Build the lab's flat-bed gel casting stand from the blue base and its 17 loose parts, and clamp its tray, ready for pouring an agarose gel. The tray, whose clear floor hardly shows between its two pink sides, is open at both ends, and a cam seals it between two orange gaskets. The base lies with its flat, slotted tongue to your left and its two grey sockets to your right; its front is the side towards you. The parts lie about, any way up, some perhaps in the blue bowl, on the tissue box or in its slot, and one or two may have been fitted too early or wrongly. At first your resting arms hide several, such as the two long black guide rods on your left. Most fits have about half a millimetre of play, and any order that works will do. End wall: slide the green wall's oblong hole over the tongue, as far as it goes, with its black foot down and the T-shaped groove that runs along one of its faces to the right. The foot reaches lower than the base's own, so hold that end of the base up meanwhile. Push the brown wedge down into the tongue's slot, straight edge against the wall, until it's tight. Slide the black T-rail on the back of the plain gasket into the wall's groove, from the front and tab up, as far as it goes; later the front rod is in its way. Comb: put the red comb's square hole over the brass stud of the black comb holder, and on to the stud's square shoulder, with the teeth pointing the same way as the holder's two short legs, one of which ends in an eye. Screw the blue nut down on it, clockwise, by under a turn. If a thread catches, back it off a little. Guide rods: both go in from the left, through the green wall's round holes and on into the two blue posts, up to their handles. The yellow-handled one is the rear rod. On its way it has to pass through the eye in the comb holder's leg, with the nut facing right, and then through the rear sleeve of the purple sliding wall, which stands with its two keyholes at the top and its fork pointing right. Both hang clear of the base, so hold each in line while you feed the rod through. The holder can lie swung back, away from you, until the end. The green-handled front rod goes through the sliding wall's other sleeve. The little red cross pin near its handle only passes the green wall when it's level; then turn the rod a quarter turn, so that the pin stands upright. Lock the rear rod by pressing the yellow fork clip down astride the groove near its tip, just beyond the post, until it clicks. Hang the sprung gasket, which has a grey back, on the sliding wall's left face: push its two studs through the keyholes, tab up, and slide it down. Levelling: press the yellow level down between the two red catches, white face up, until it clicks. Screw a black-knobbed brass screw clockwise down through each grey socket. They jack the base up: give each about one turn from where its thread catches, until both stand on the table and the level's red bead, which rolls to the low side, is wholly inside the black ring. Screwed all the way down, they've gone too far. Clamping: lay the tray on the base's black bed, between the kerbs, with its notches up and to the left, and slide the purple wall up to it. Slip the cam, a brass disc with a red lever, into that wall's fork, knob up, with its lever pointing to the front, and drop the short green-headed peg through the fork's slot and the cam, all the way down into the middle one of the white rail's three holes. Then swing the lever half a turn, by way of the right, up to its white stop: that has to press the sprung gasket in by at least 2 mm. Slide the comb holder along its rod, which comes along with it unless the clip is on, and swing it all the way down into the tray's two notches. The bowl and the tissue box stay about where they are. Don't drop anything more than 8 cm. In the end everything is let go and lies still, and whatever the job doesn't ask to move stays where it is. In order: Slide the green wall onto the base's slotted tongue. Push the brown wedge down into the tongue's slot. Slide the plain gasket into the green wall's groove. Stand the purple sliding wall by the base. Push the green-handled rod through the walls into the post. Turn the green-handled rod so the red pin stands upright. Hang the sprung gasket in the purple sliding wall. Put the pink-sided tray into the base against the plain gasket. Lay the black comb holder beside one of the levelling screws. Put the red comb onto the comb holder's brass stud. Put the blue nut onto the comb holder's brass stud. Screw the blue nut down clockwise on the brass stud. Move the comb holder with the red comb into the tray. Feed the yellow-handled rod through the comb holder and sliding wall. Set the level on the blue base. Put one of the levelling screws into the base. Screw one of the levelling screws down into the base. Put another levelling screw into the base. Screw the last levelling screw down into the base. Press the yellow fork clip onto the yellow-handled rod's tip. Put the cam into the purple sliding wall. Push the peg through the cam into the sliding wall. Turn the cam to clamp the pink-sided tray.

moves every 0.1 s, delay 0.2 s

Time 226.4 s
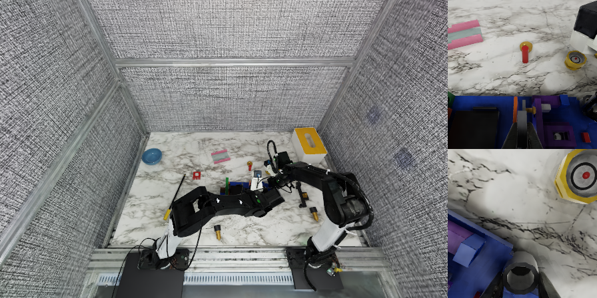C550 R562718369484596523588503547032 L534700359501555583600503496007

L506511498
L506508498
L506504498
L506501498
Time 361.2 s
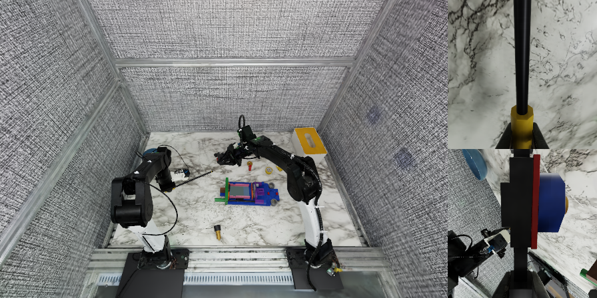C550 R493687384416554492553576462018 L432710363495600499532501405015

L518506524500528500490
L515505515500515500490
L509501509501507500490
L506498508501503500490
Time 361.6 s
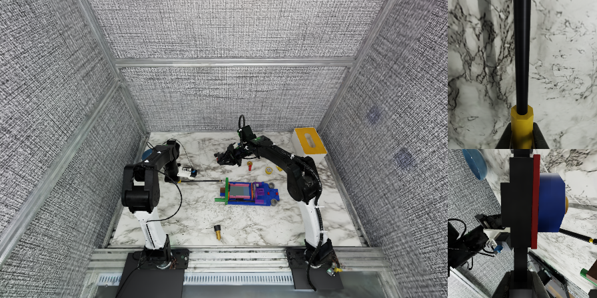C550 R493687384416554491553576462018 L437713371494600498500498400015

L504496508
L503496507
L503496506
L503497505
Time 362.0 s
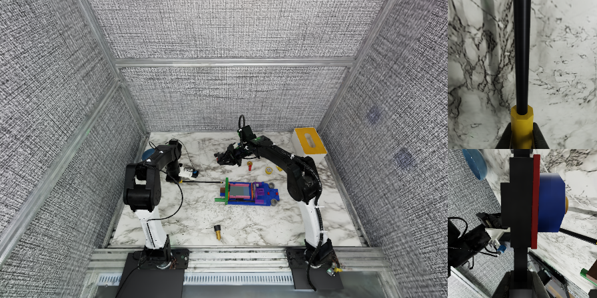C550 R493687384416554491553576462018 L438714372494600499498499400015

L503497504
L502498501
hold
hold
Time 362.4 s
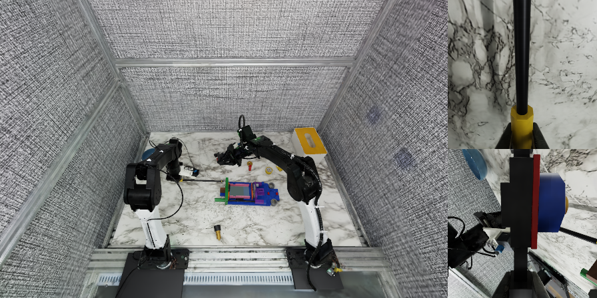C550 R493687384416554491553576462018 L438713374494600500497500400015

L501500498
hold
hold
hold
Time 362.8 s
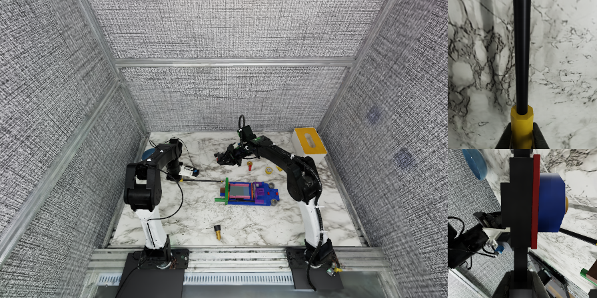C550 R493687384416554491553576462018 L438713374494600500497500400015

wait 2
L503502500
L505503500501501499490
L504503500
L502503500
L501503500
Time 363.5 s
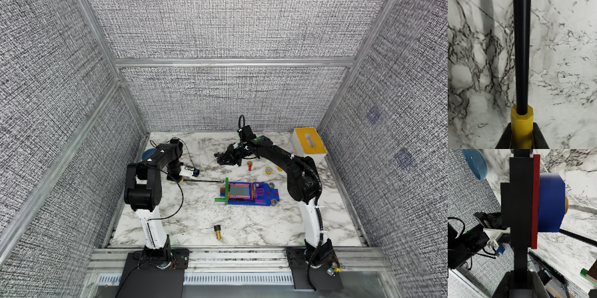C550 R493687384416554491553576462018 L439713373494600500496499400015

L500503500
L500503499
L500503499
L500502499
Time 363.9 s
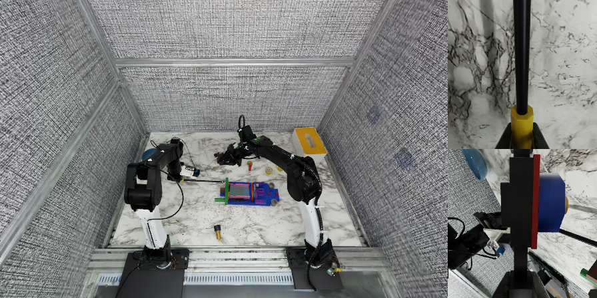C550 R493687384416554491553576462018 L439713374494600500496500400015

hold
hold
hold
hold
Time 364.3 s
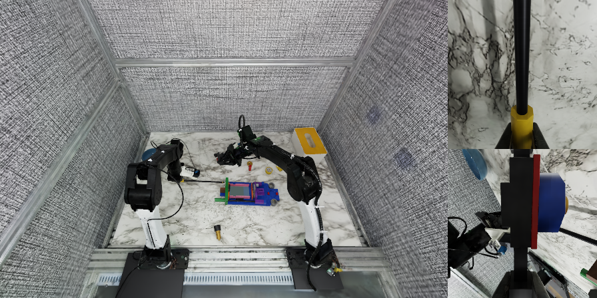C550 R493687384416554491553576462018 L440714374495600500496500400015

L500498499
L500498499
L501498499
L501498499
L502497500
L503496500
L504496500
L505497500
L505497500
L505497500
L505497500
L506497500
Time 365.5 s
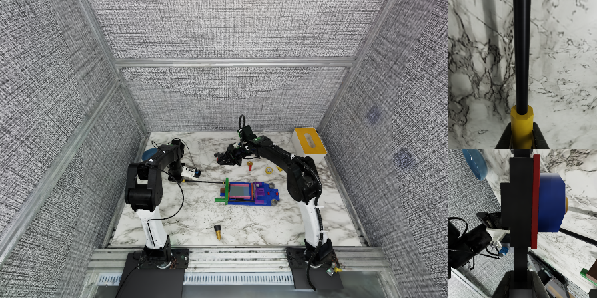C550 R493687384416554491553576462018 L440714373495600500495500400015

L507497500
L508497500
L509497500
L508497500
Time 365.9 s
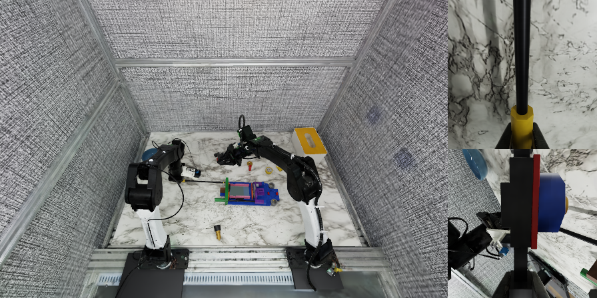C550 R493687384416554491553576462018 L441714373495600500496500400015

L505497500
L503497500
L502497500
L502497500
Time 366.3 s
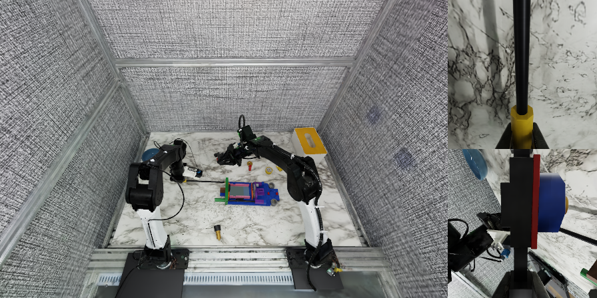C550 R493687384416554491553576462018 L443714373495600500496500400015

L502497500
L502497500
L501497500
L500497500
L499497500
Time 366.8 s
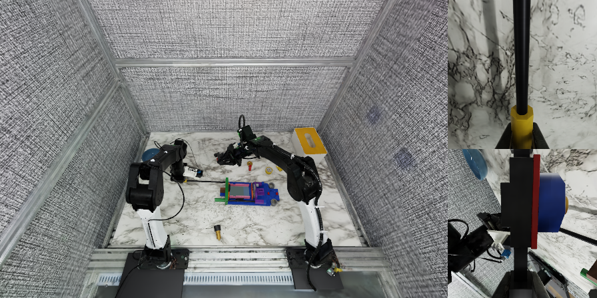C550 R493687384416554491553576462018 L443714373495600500496500400015

L499497500
L499498500
hold
hold
hold
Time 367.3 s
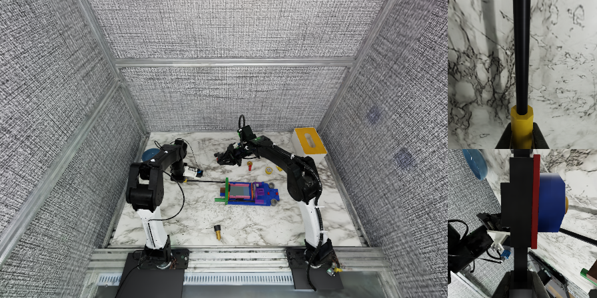C550 R493687384416554491553576462018 L443714373495600500496500400015

R508490506501503499490 L506499500
R516481512502505497490 L513500499
R531466526505510494490 L513500500
R543453539510514492490 L509500500
R561444547515519488490 L503501500
R573443546517522485490 L502501499
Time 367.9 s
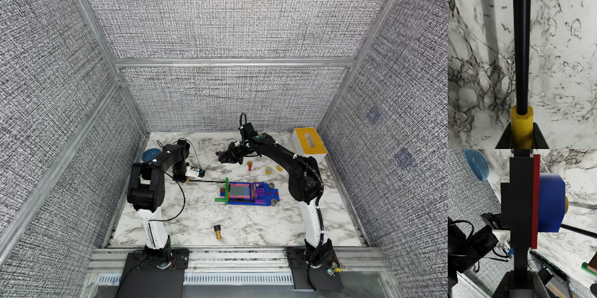C550 R498679388417556497553575460018 L446713373494600501496500400015

R581450534516525479490 L502501500
R585457525516526474490 L502501500
R583470508514526466490 L502501500
R581477497513525460490 L502501500
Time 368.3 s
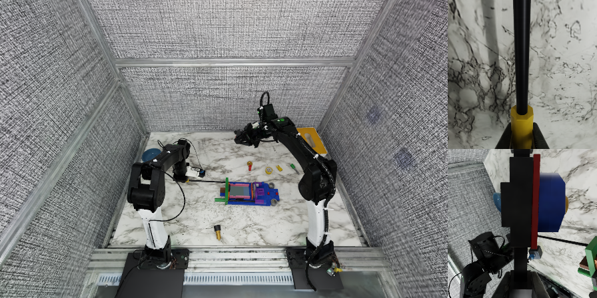C550 R520659400428565526554575462018 L446713373494600501496500400015

R558499480510518457490 L502501500
R536515468508511455490 L502501500
R502541457503501458490
R481558454499494461490 L502501500
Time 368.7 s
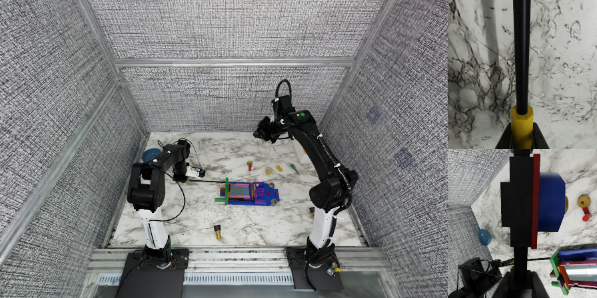C550 R537652394460579545570559460018 L446713373494600501496500400015

R473567456498490467490
R471566459498489471490
R472561459500488477490
R470556460502487481490
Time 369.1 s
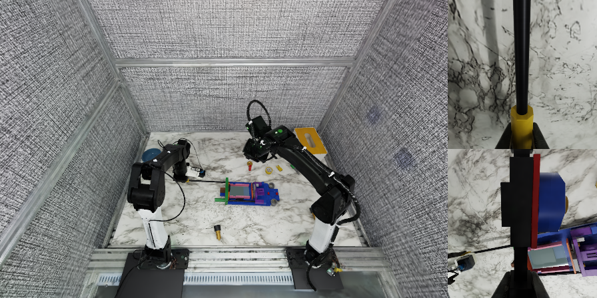C550 R524672372481592533591529470018 L446713373494600501496500400015

R474559458502488483490
R476558457502488485490
R483553463503491488490
R489549470503494491490
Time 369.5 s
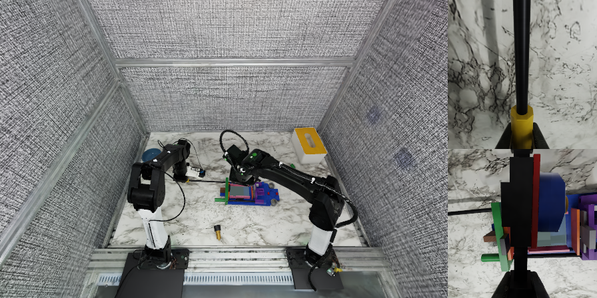C550 R513690352489596525599514490018 L446713373494600501496500400015

R497540486504499493490
R502532498505502495490
R505525507505504495490
R509525509504504494490
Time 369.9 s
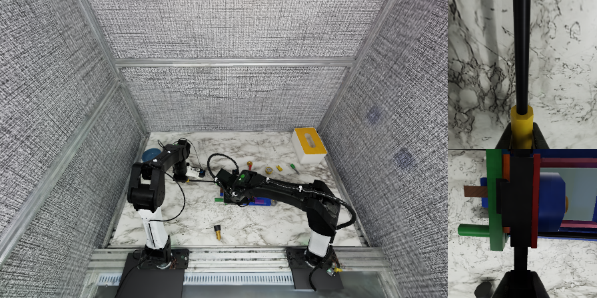C550 R509702340491597522600509499018 L446713373494600501496500400015

R509520509504503493490
R509518508504503493490
R509516507503503492490
R510515507502503492490
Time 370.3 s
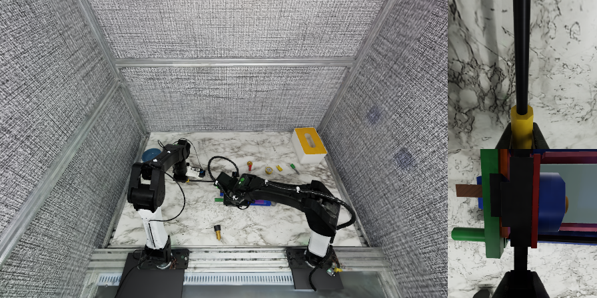C550 R509705341490597524599510498018 L446713373494600501496500400015

R510515507502503492490
R510515507502503492490
R509513506502503493490
R507507504502502495490
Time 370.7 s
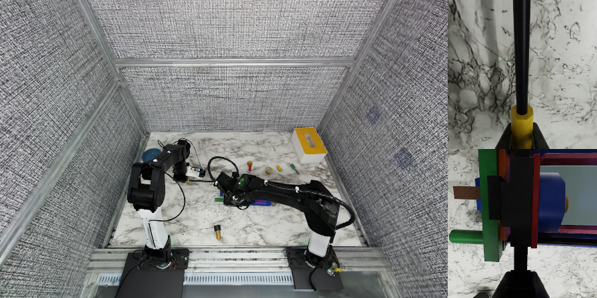C550 R510707341493597524600508498018 L446713373494600500496500400015

R505501503502501497490
R504499502
R503500500
hold
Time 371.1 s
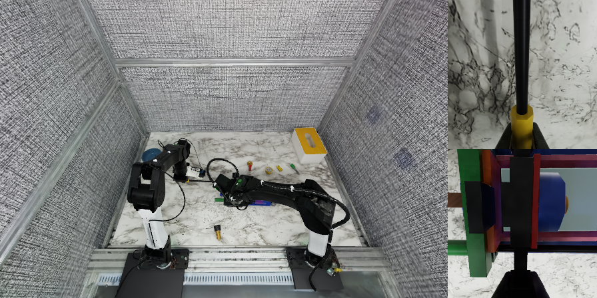C550 R511708342497596526600504496018 L446713373494600500496500400015

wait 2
R501500501 L499500500
R503500503 L499500501
R502500503
hold
R500501501
R500503500
R500503499
R498503499
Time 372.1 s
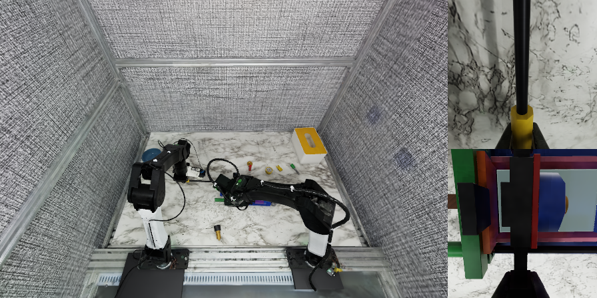C550 R512709342498596526600503496018 L447713373495600500496500400015

R496502500
R495502501
R496502504
R498503505
R498503505
R498504503500500502490
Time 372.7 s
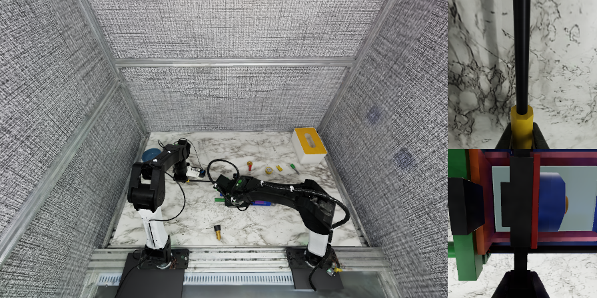C550 R513709342499597526600503496018 L447713373495600500496500400015

R498504503
R497504502
R497504501
R498504501
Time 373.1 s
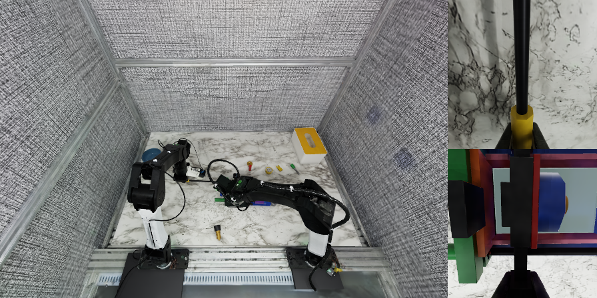C550 R512710343498596527600503496018 L447713373495600500496500400015

R498504501
R498504501
R498503501
R498503500
R498503499
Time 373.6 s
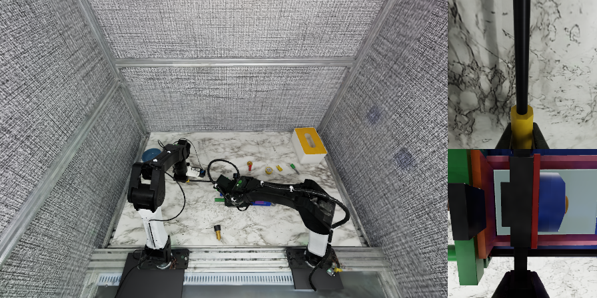C550 R512710343498596527600504496018 L447713373495600500496500400015

R499503498
R499503498
R499503498
R499503498
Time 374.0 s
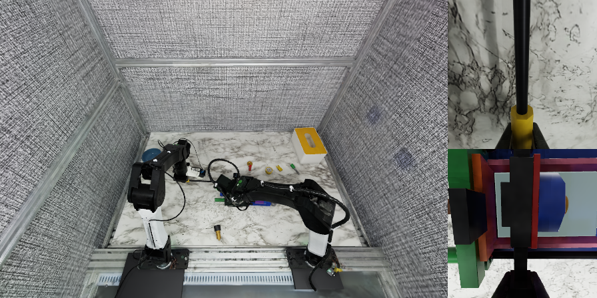C550 R512710343497596528600504495018 L447713373495600500496500400015

hold
R500498500
R500498500
R500498500
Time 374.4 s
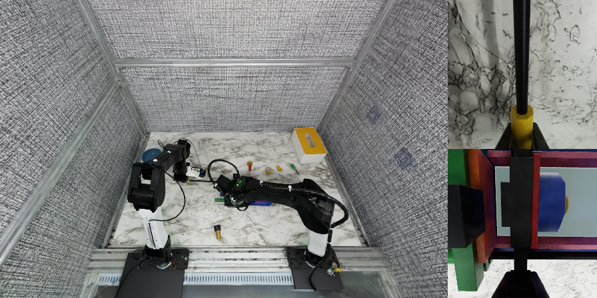C550 R512711343497597526600504496018 L447713373495600500496500400015

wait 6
R500499500 L504500499
R500499499 L508500499
L508500499
L506500500
L507500500
L510500499
L511500499
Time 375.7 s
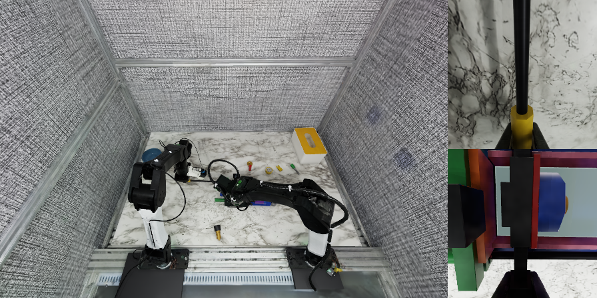C550 R512711343497597526600504496018 L448713373495600501495500400015

L511501499
L509502499
L509502499
L509501499
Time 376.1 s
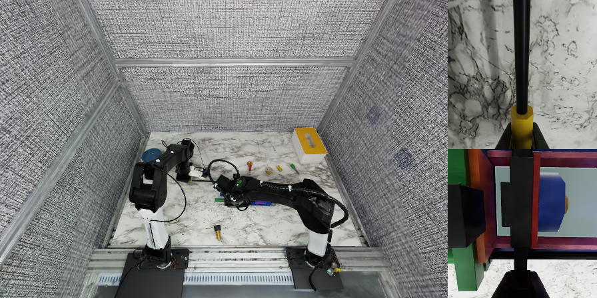C550 R512711343497597526600504496018 L450713373494600501495501400015

L510500499
L510500498
L511501498
L512502498
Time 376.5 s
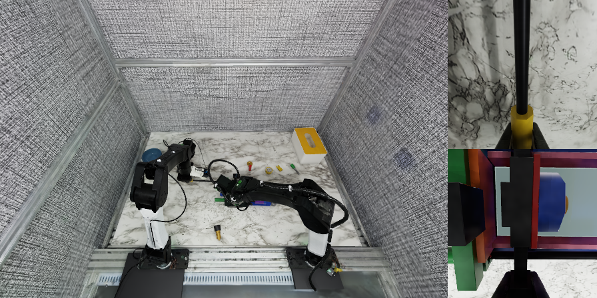C550 R512711343497596526600504496018 L451713373494600501495501400015

L512503498
L511503498
L510502499
L508502499
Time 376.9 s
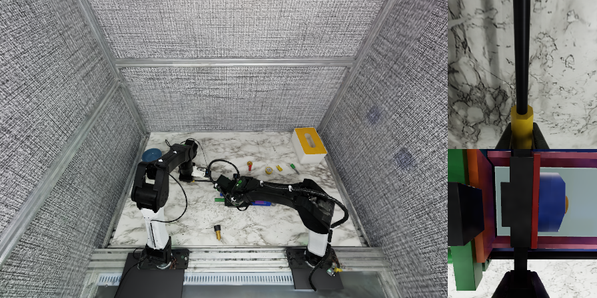C550 R512711343497597526600504496018 L454713373494600501495501400015

L508502499
L507502499
L507502499
L507502499
L507502499
L506502499
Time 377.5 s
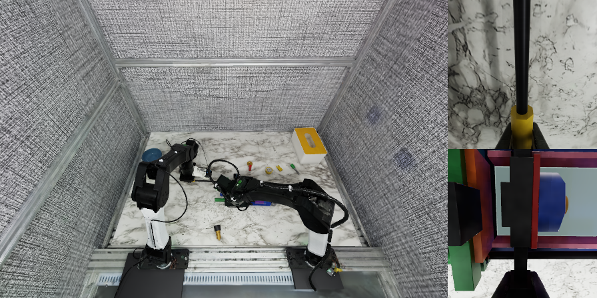C550 R512711343498597526600504495018 L454713373494600501495501400015

L502501499
hold
hold
hold
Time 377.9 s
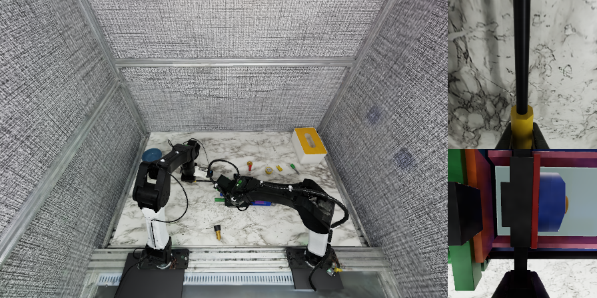C550 R512711343497597526600504495018 L456714373494600501496500400015

R499500501501499500517
R499500501501499500517
R499500501501500500514
hold
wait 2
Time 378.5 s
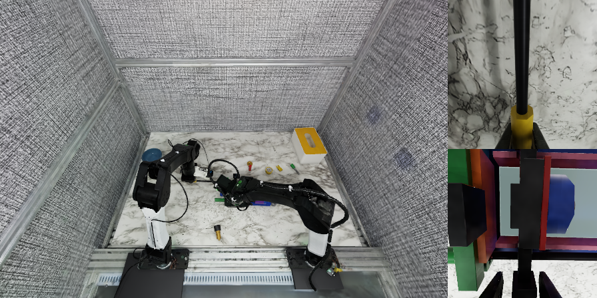C550 R512711343496596526600505496033 L456714373495600500496500400015

R506488494499500497500 L509500499500499499490
R510477489498500495500 L518501499500498499490
R512462485496495494509 L529501498
R510452484494489495509 L535501499
R518452491488474496505 L535500499
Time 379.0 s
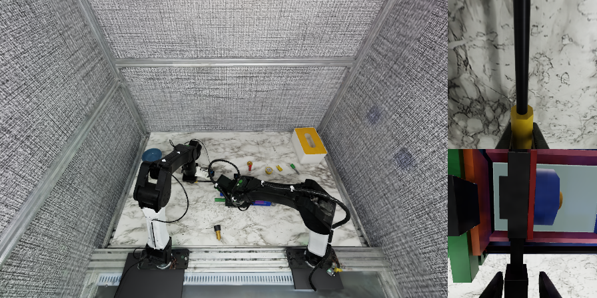C550 R514707341499597524600502497037 L460714373495600500496500400015

R528457496481460496500 L533500498
R540472506479448502500 L525499498
R545482513479440508500 L519499499500500500490
R543492511485437517500 L509498499
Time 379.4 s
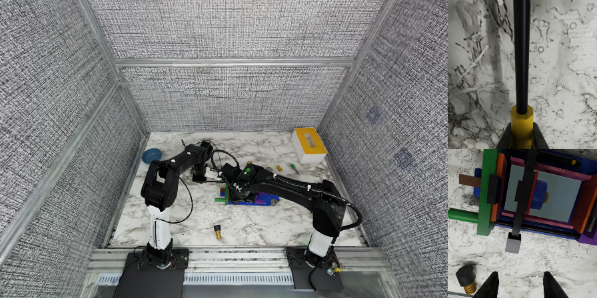C550 R519693343493599513597503524042 L472715372496600501495501400015

R537496509490437524500 L503498500
R531498508500439531500 L501498500
R529499510507441536500 L501498500
R527500512518445540500 L501498500
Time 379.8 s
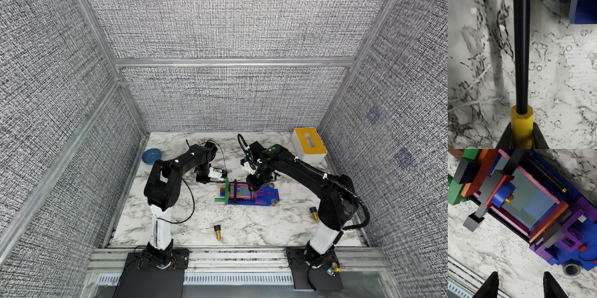C550 R537691352475597493571523566042 L474715372496600501495501400015

R525500518527448543500 L501498500
R522505519537455541500 L501498500
R520508522543462539500
R507517515538473531500
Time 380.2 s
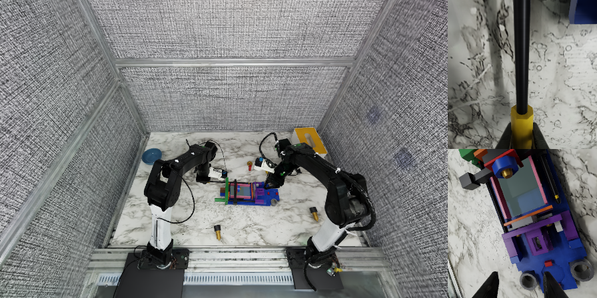C550 R551695358447584492527526593042 L474715372496600501496500400015

R497522513531483525500
R484520502516490516500
R480514495503496509500
R483506498498498506500
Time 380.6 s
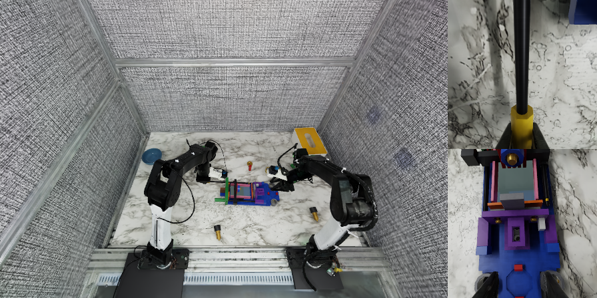C550 R556704359430572502506502600042 L474715372496600501496501400015

R486502497496499505500
R491501497496500505500
R493501496495501505500
R493502495495500505500
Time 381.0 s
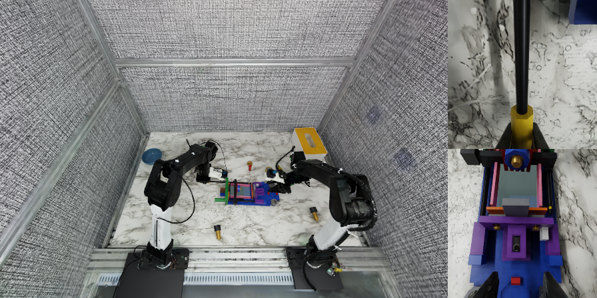C550 R553705359430571503504499600042 L474715372495600501496501400015

R493502494494500505500
R494502495495500504500
R495502495496500503500
R497500497497500502500
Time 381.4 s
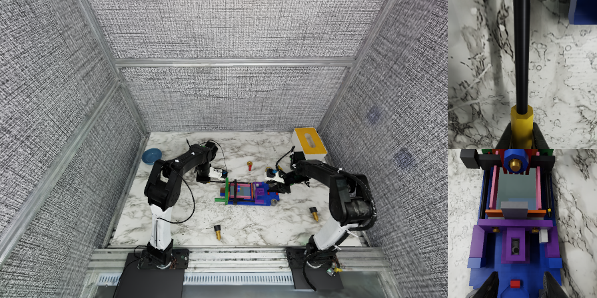C550 R552706359428569502504501600042 L474715372495600501496501400015

R499500498
hold
hold
hold
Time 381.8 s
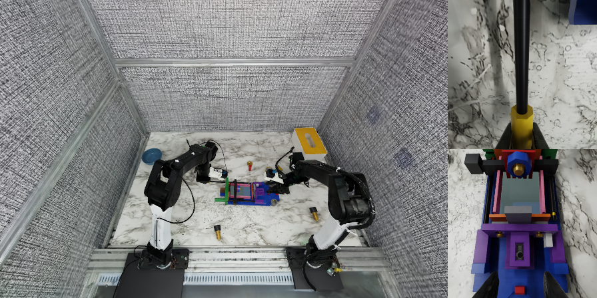C550 R551706358426568500504504600042 L474715372495600501496501400015

hold
hold
hold
hold
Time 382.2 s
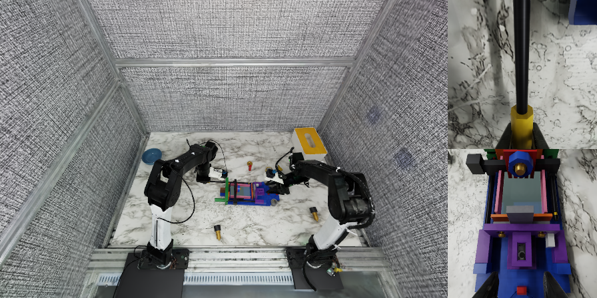C550 R551706358426568500504505600042 L474715372495600501496501400015

R492506504501501499500
R484513507
R480518506
R482521503
R490516501500502499500
